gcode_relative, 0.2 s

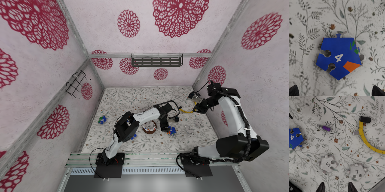R 281 -318 233, 20 20 -96, 70 -71 0, 30. L 218 -133 68, -20 -45 -87, -98 8 18, 93. Camera -56 59 799, 64 0 -77, 0 -100 0

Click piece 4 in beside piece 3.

T1 G91 G1 X0.0 Y0.0 Z0.0 A0.0 B0.0 C0.0 S30.4
T2 G91 G1 X-4.1 Y-5.2 Z-9.6 A0.2 B0.7 C0.2 S93.4
